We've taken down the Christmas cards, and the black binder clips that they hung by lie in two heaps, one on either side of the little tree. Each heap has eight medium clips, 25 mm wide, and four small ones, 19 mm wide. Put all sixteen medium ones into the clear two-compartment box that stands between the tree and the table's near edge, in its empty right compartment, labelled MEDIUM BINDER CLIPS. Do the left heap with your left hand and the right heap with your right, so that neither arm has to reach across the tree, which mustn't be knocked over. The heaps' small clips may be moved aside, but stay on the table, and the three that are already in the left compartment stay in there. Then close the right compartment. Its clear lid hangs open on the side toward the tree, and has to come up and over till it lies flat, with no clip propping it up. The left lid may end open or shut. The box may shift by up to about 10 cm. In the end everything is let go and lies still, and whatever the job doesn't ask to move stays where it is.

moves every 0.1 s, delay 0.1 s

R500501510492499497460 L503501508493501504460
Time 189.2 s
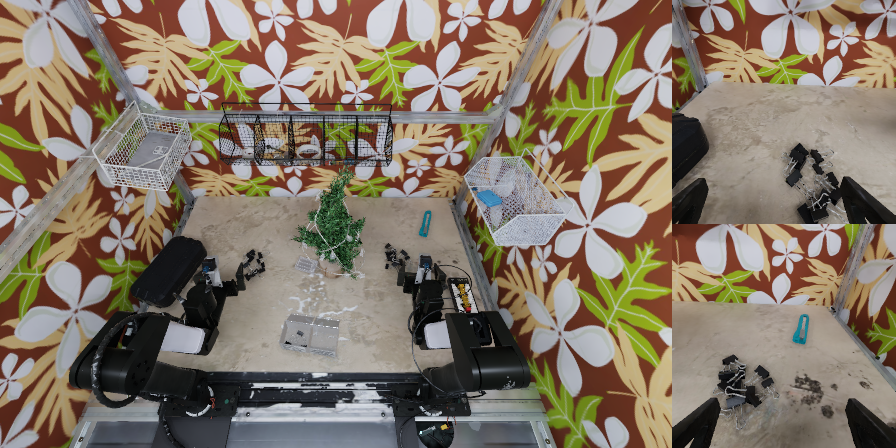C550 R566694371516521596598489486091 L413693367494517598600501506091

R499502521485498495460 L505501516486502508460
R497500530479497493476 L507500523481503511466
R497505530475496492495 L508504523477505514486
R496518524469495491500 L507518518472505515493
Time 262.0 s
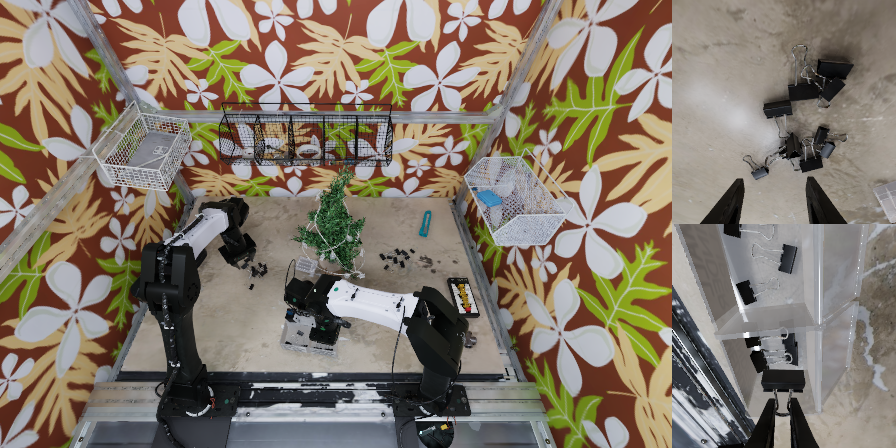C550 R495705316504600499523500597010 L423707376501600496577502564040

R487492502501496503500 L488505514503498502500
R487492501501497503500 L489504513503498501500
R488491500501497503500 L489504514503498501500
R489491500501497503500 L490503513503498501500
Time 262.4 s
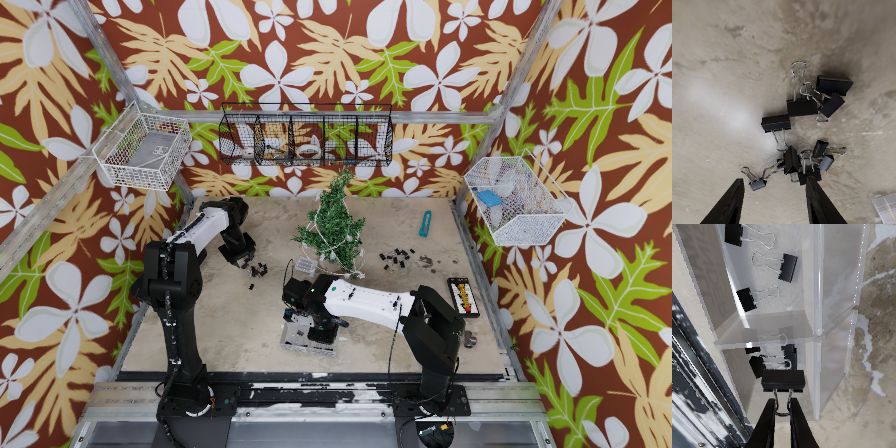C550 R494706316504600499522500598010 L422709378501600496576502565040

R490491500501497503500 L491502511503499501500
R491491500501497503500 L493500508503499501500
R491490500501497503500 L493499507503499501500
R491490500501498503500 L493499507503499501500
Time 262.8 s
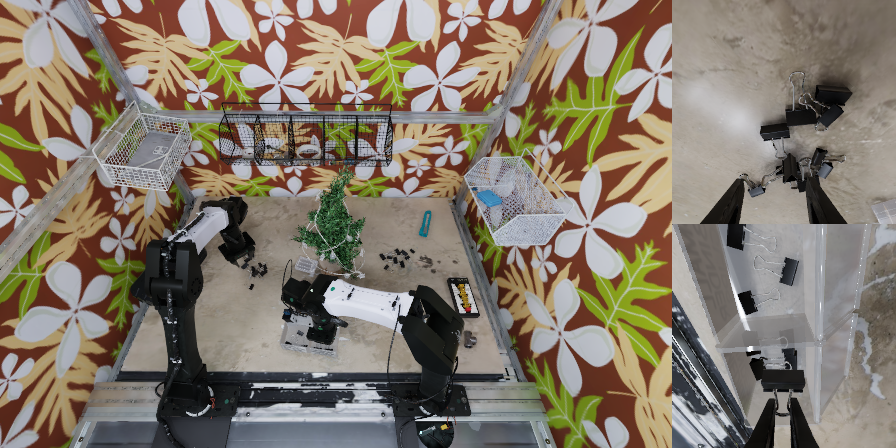C550 R493706316503600500521500598010 L421710379501600496576502565040

R493492499 L493499507503499501500
R498495498 L494499507503499501500
R501497498 L496499505
R501498499 L499500503
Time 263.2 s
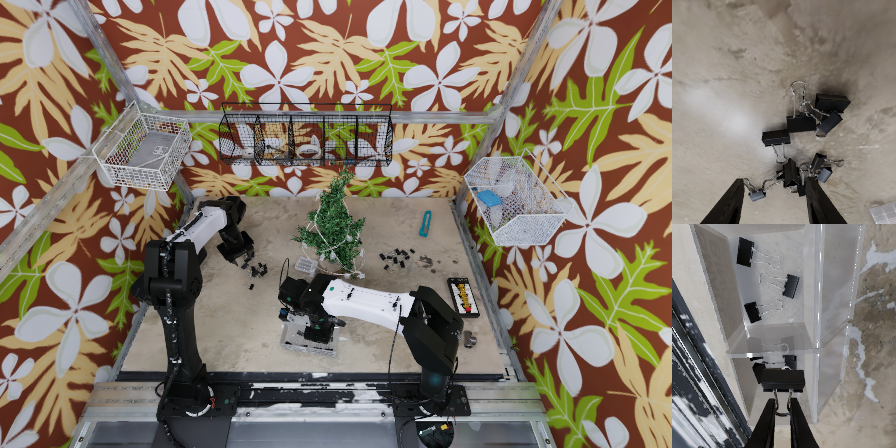C550 R491704317501600501519499598010 L420710381500600498576501565040

R501498499
R501498499
hold
hold
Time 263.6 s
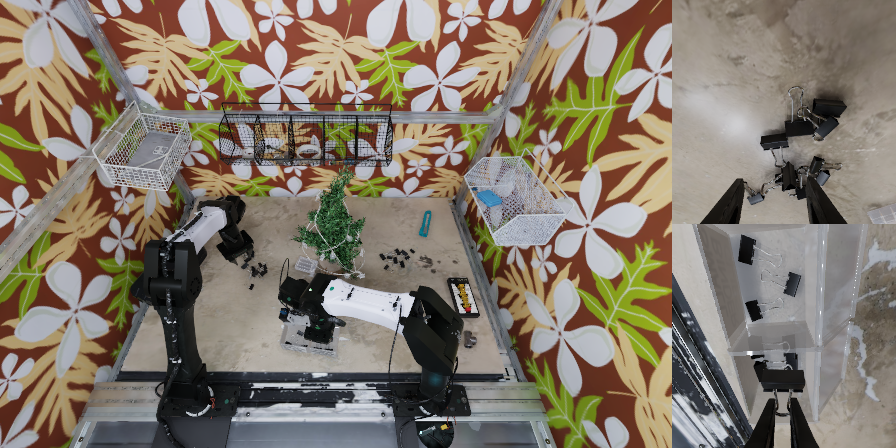C550 R491704316502600500519499598010 L419710381500600499576501565040

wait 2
R501500499500498500500 L500505499500493500500
R502501497500495500500 L500511500500485500500
R503502496500493500500 L500516499500483500500
R504503494500492500500 L499520497499484500500
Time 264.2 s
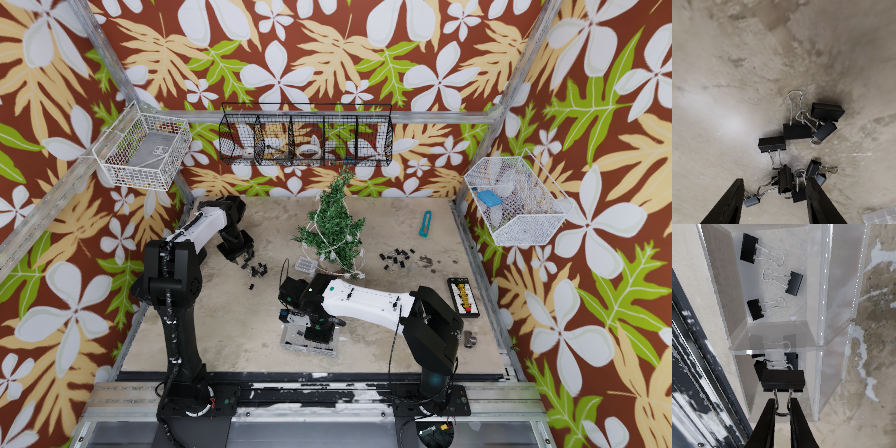C550 R491704316502600500517500599010 L420711382500600500572500570040

R502513496500494500500 L499522497498488500500
R499522498500497500500 L500522498498492500500
R497521500 L500518498499495500500
R496524501 L499516496499496500500
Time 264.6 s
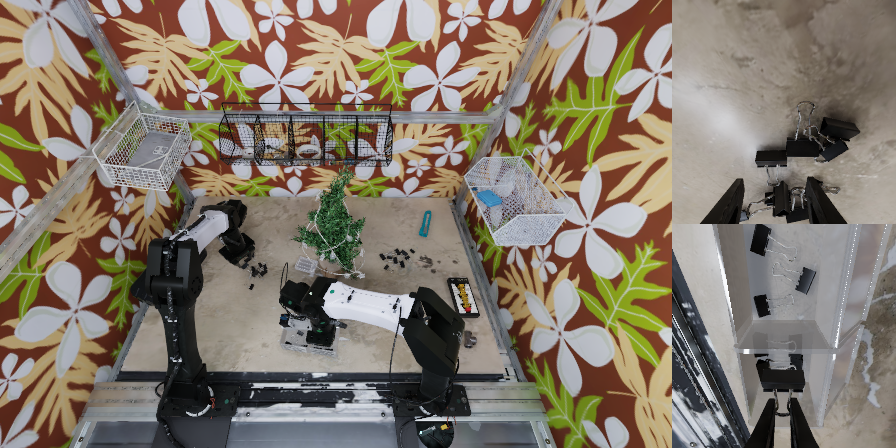C550 R492706315502600500512500599010 L420715382500600500565500576040

R497526500 L499514496499497500500
R498528500 L499513497
R499525500 L499513496
R498519500 L499511495
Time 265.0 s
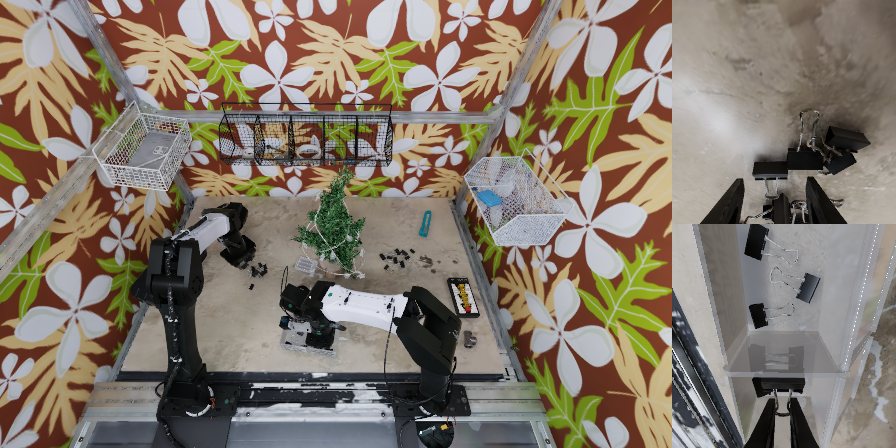C550 R491711315501600500512500599010 L420718382500600500564500577040

R499518499 L499509495498498500500
R500518499 L499507495498498500500
R502520498 L499507495498498500500
R502521498 L499507494497498500500
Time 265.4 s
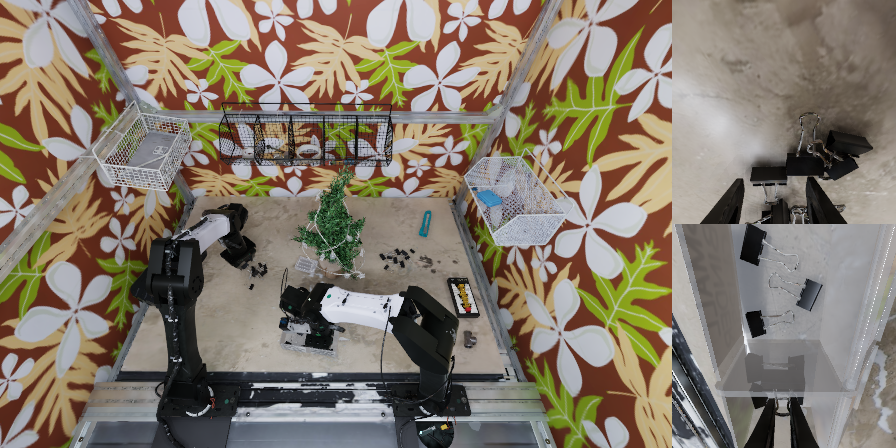C550 R490713315500600501512499599010 L420719383500600501564499577040

R502520498 L499507494497498500500
R501517499 L499506495497498500500
R501514499 L499504496
R502512499 L500501497
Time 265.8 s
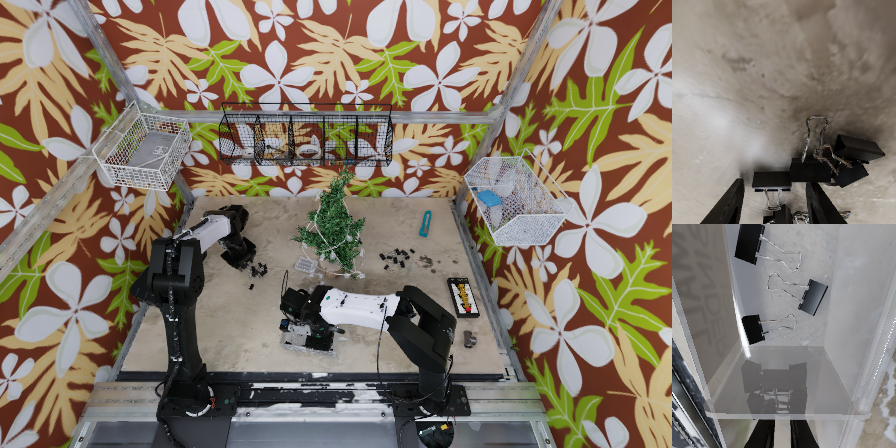C550 R490716315500600501512499599010 L420721382500600499564500577040

R502511499 L500500498
R502511499 L500500498
R502510499 L499500498
R502506499 L499500498
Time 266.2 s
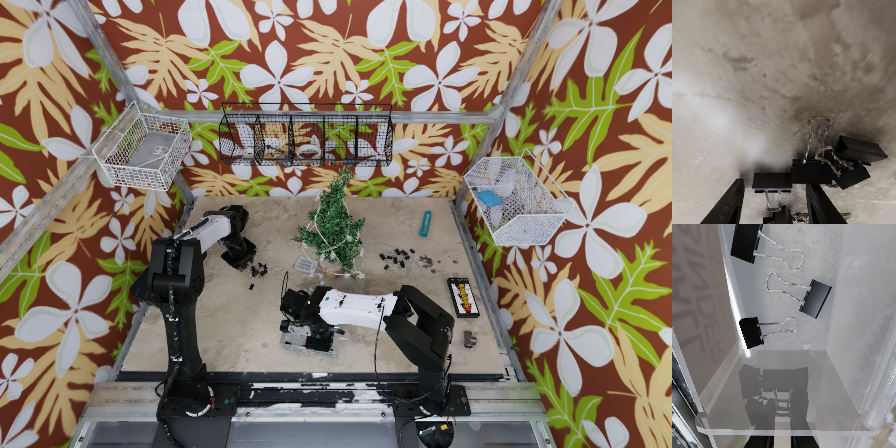C550 R490718315501600500512500599010 L420721382500600499563501578040

R501502499 L500500498
L500500498
L500500498
L499500498
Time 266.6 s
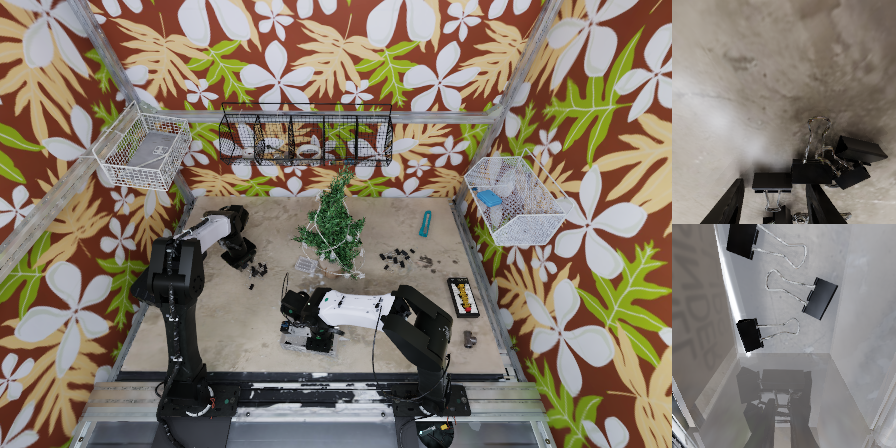C550 R491719315501600500512500599010 L420721382500600499563501578040

L500500498
L500500498
R501500500500500500514 L500500498500500500471
R501500500500500500507 L500500498500500500471
L500500499500500500484
L500500499500500500488
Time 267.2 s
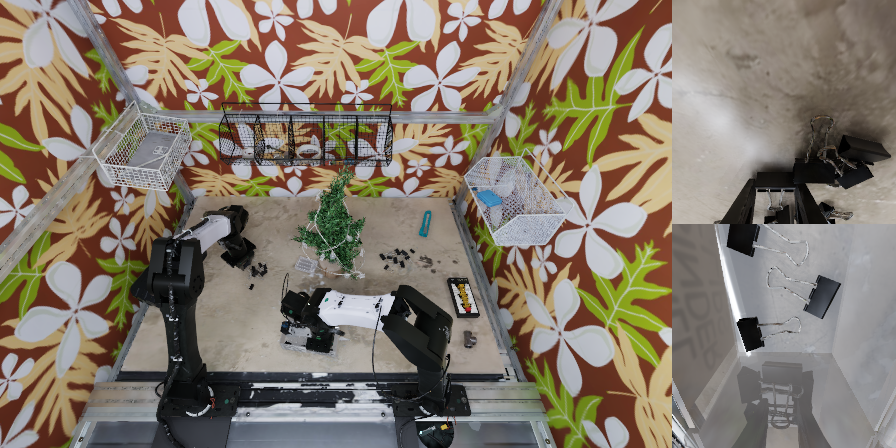C550 R491719315502600500512500599019 L420721381500600499563501578024

L500500500500500500488
L500500500500500501488
hold
R505490499 L500490498
R510481497 L499481496
R510461497 L501465488500502501490
R508444497 L504450485502503501490
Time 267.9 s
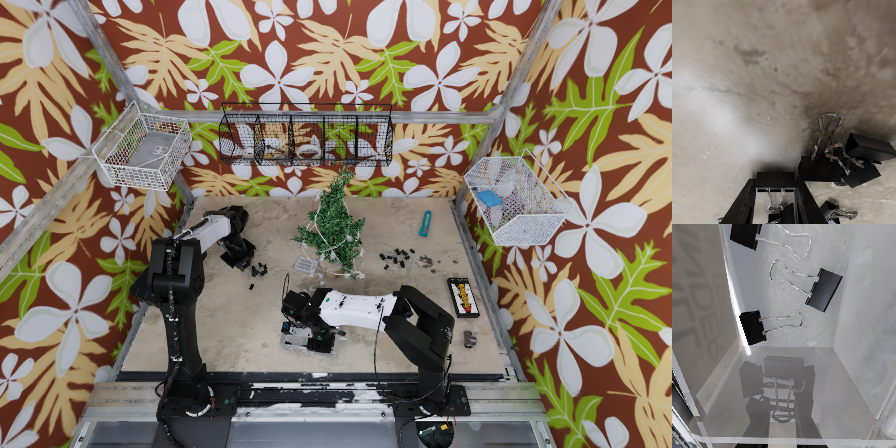C550 R492717314502600500511500599018 L419720379500600495563504578024

R517445501501498500500 L509449485505506501490
R528454504500497500500 L513456485507508502490
R539466503499496498500 L514470484506510502490
R543480505499495497510 L517479481504512502490
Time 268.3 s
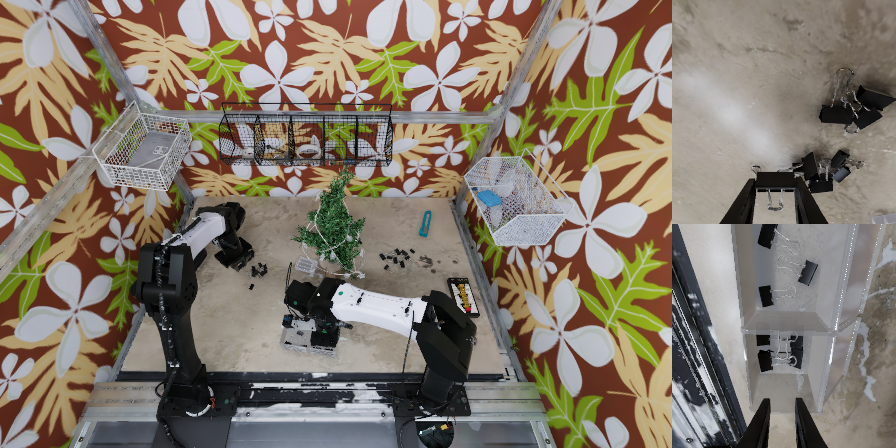C550 R495702315499600502509498600018 L420710373498600495564505576024

R544491504499494497510 L518479480505513502490
R543497503498493497517 L520477479507514503490
R541496505499493498512 L521476479508515503490
R538495507500493499506 L522478480509515502490
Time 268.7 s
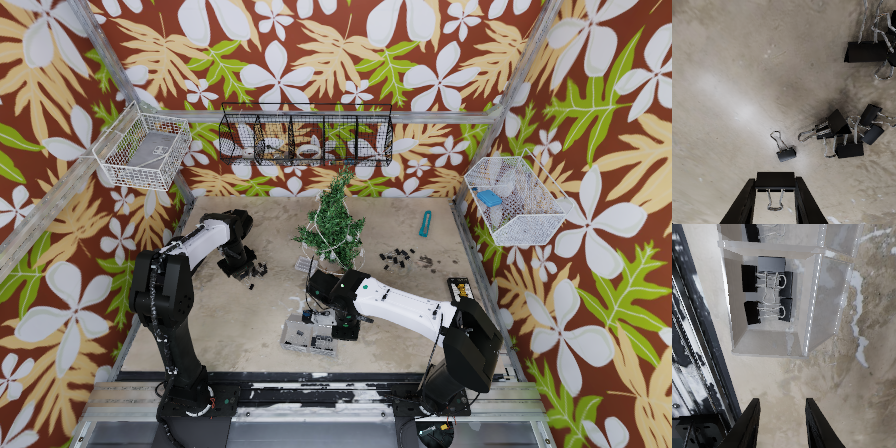C550 R508699317501600501506499600035 L425708362494600493572509569024

R537496507500493500500 L521481481509514502490
R537496508500493500500 L522483482509514502490
R537497508500492499500 L524484484510514501490
R536498510499492499500 L526484485510514501490
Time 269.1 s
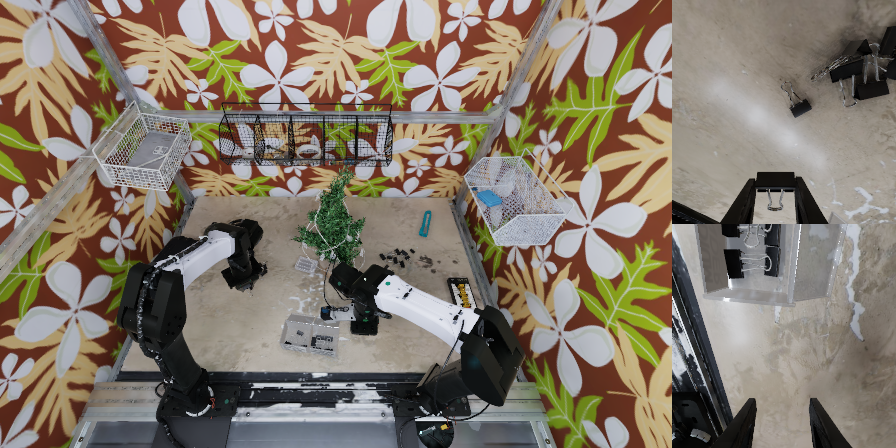C550 R520699320501600501502499600038 L431705351490599494580511559024

R536499512499492499500 L527484485510513501490
R535499513499492499500 L527484485510512501490
R534499513499491500500 L527484484509511500490
R532499515500490500500 L528484484509510500490
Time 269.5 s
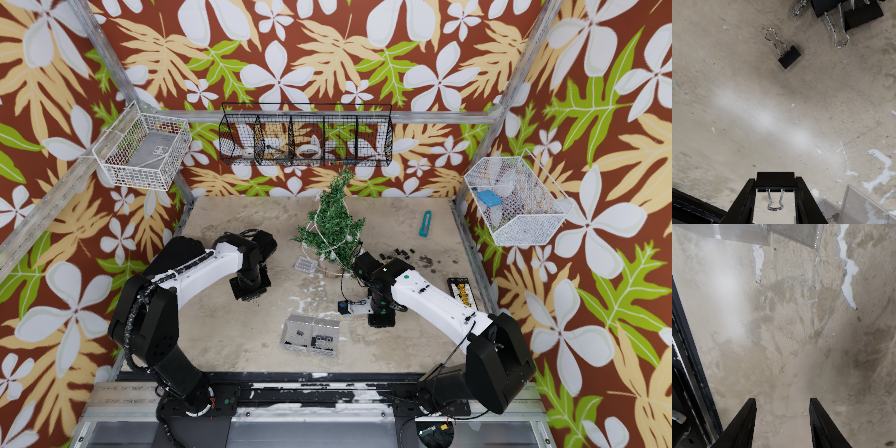C550 R531700326501600501498499600038 L438703342486599499588513546024

R531500517500490500500 L529484484509510500490
R529500520500490500500 L529485483508510500490
R527501523500491500500 L529486482508510500490
R524502527500491500500 L530486484507510500490
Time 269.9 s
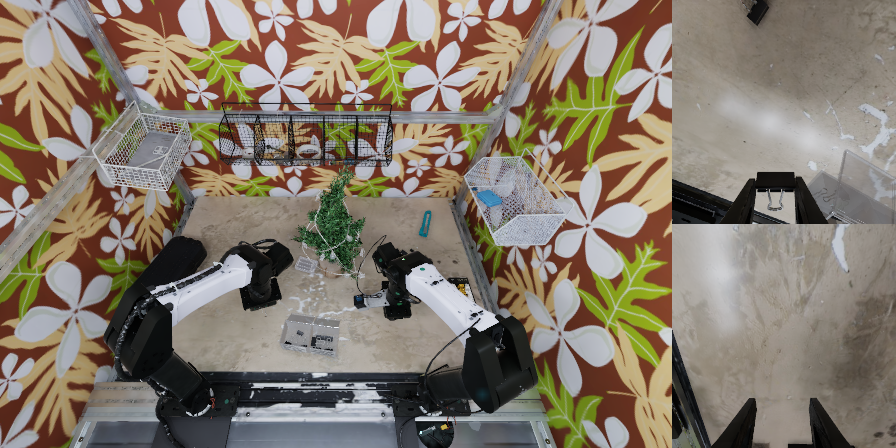C550 R542700331502600500493500600038 L447702335484599504593514535024

R521501532501491501500 L532487485507509500490
R519499536502491501500 L534486487507509499490
R519499536502491501500 L536486489508509499490
R518499537502491501500 L539487492508509499490
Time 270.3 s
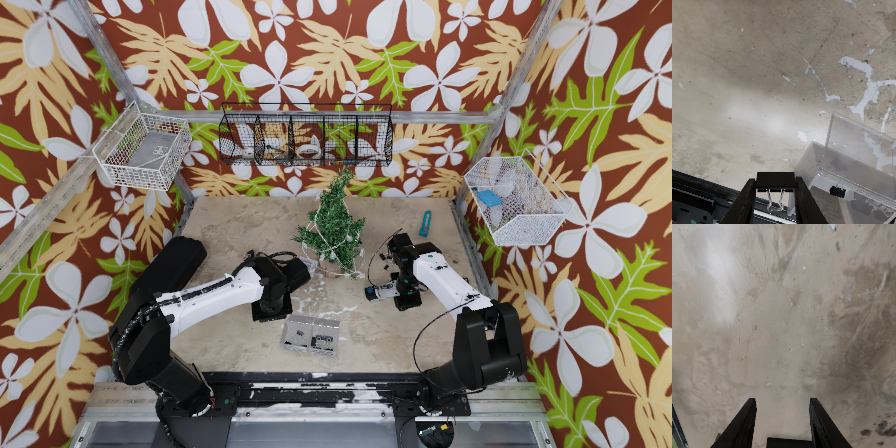C550 R550702340502600499488501599038 L455700327482598508596516523024

R517500537502492501500 L540490493507509499490
R515500538502492501500 L540491494507509499490
R514500538501493501500 L541491495507509499490
R512500538501493501500 L542491495507510499490
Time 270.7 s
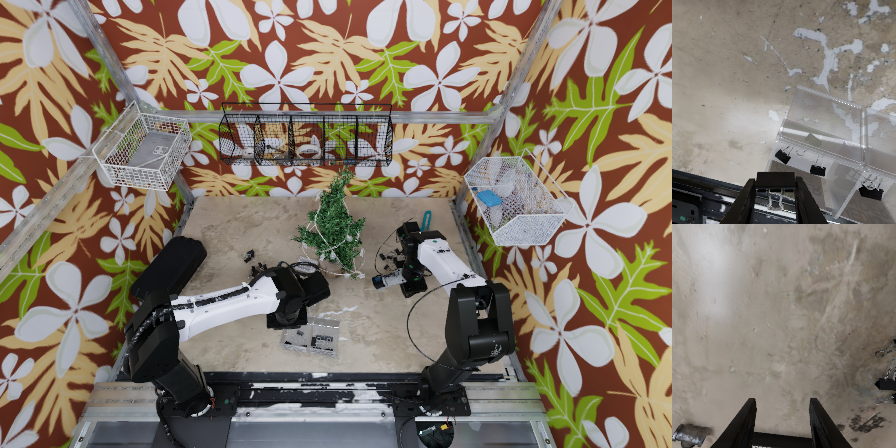C550 R555703351502600500481501598038 L466700323481597514598517513024

R511501538501493501500 L542491496506510498490
R509501536501494500500 L541494495506510498490
R509502536500494500500 L541497495506511498490
R508502536500495500500 L541502495506512498490
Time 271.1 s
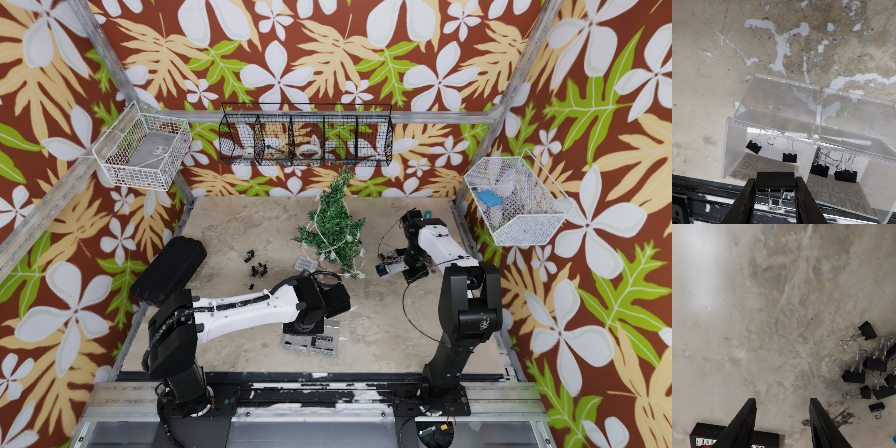C550 R558705363501600501475499597038 L477700320481596519598519503024

R508502535499495500500 L541505495506512498490
R506501520498496500500 L532501499506509497490
R506502515497497500500 L525496503505506496490
R506503512497498500500 L518492505505504495490
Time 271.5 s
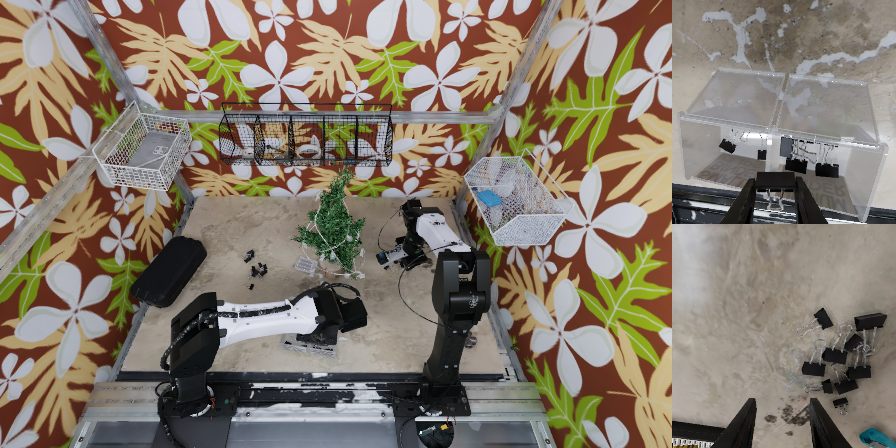C550 R559706375501600503471497596038 L485704317480595523597522494024

R506504516497498500500 L517491505504504495490
R505504510497499500500 L515493504503503495490
R505504507497500500500 L515493504503503495490
R505504505497500500500 L513494504503503495490
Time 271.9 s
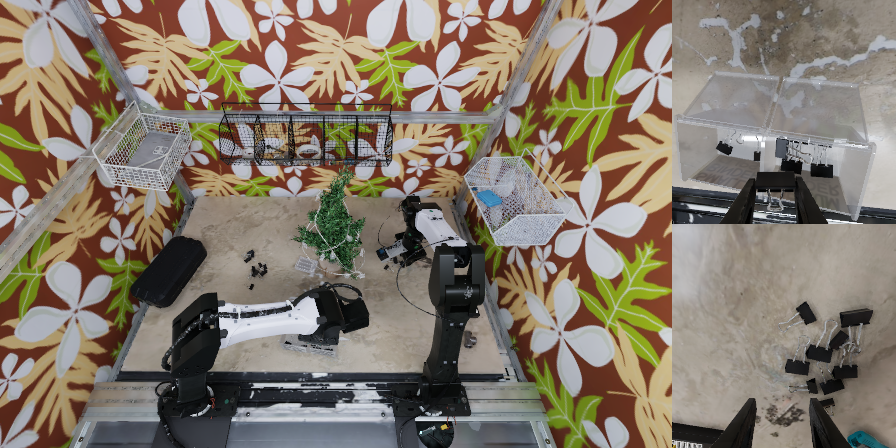C550 R560707380501600503468498595038 L486703317481595525598521493024

R505504506 L509497502502502497490
R505505506 L505498500
R505505505497501500500 L503498500
R505505505
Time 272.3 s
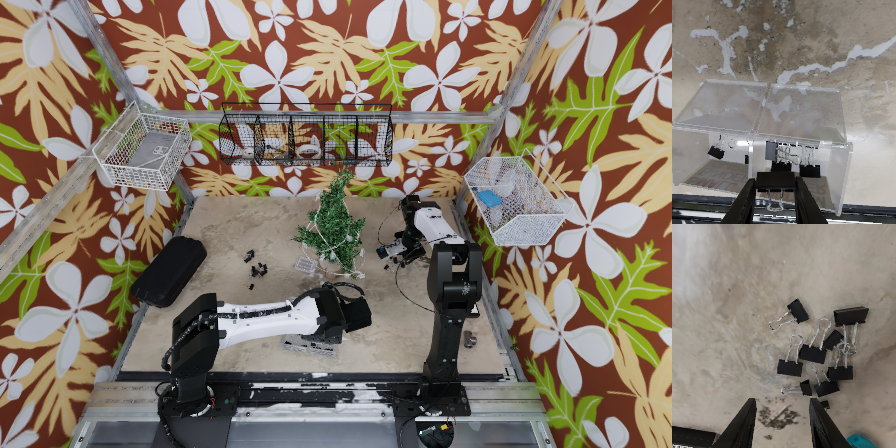C550 R560709383501600503468498595038 L489702318485595527598518492024

R505505505
R505503502
R504502500
R504501498
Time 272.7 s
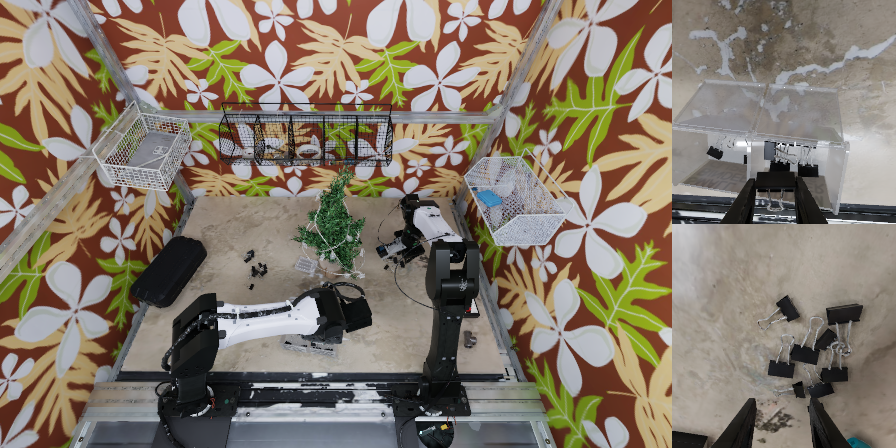C550 R560710385501600503468498595038 L489702318485595527598518492024

R504500498
R504500498
R504500498
R503501498
R502501498
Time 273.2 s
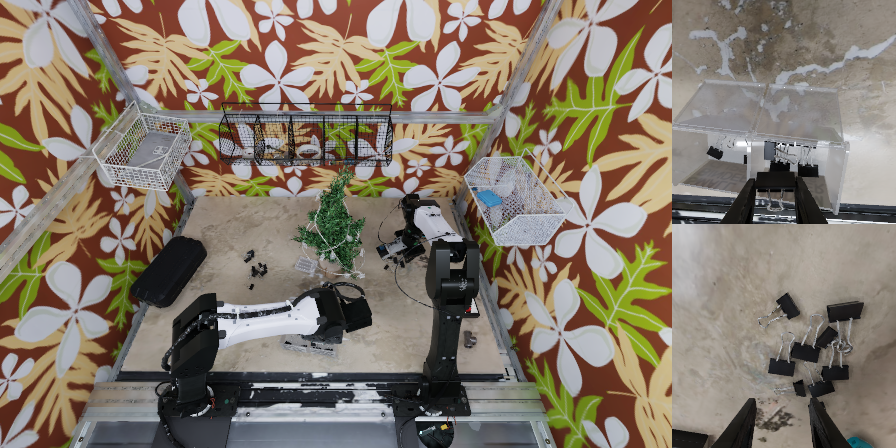C550 R561710385501600502469499595038 L489702318485595527598518492024

hold
hold
hold
hold
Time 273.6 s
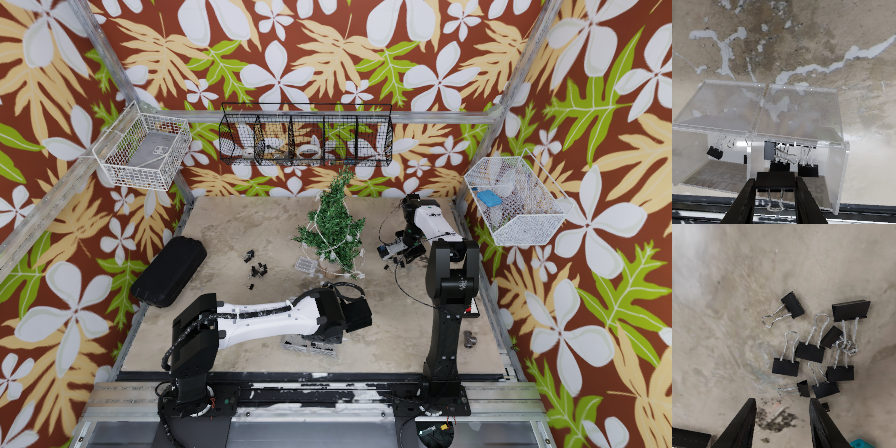C550 R561710384501600500469500595038 L489702318485595527598518492024

R500508502 L499511502
R500515503 L499520503
R500516503 L499521503
R500518502 L497524502
R500518501 L497523503
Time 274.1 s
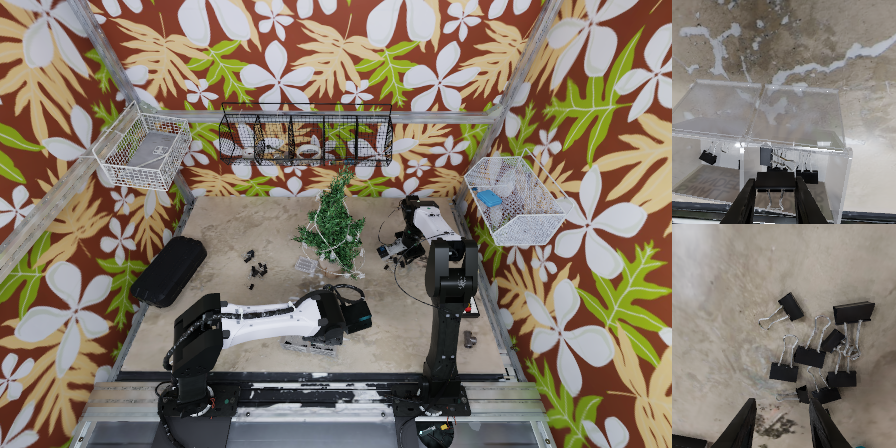C550 R561713385501600500469501595038 L489705318485595527598517492024

R500517501 L496522504
R500516501 L496520504
R500513501 L497515504
R500511501 L496513503
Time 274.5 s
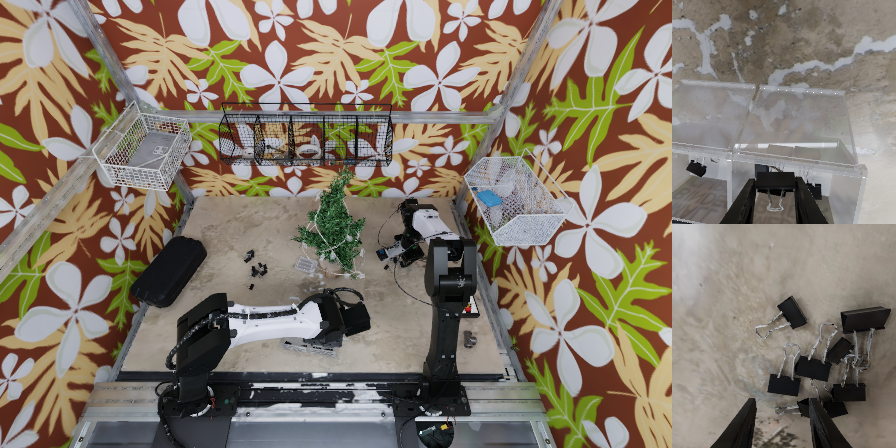C550 R561716385501600499469501595038 L489710319486595527598517491024

R500512500 L495513503
R500513499 L493515503
R501514498 L493516503
R500512499 L493515502
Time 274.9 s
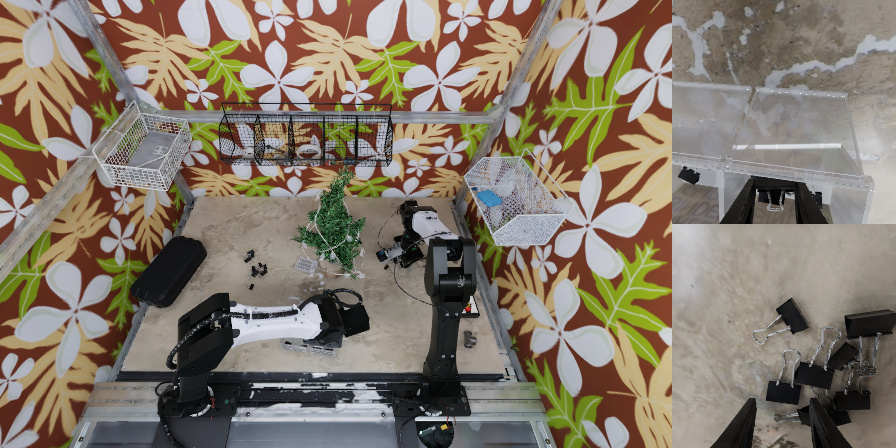C550 R561718385501600500469501595038 L489712319486595528598517491024

R500510500 L494512502
R500508500 L495509502
R500507500 L495507502
R500506499 L494507501
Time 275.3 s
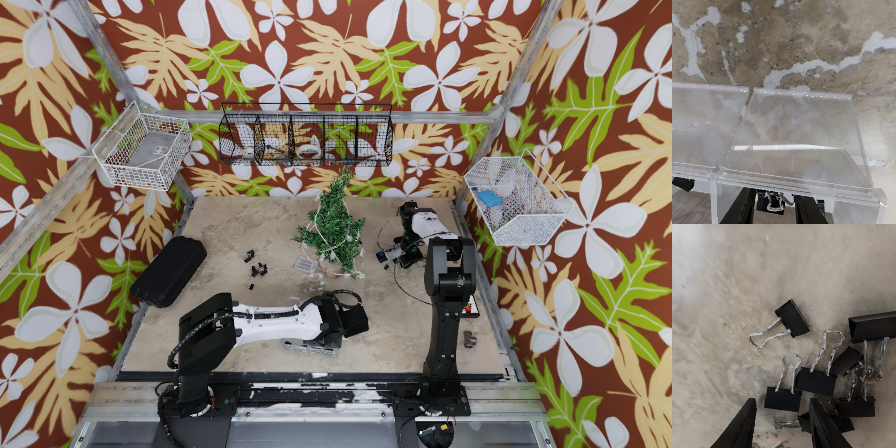C550 R561720385501600500469500595038 L489714319487595528598516491024

R500506499 L494507501
R500506499 L495506501
R500505499 L497503501
R500503499
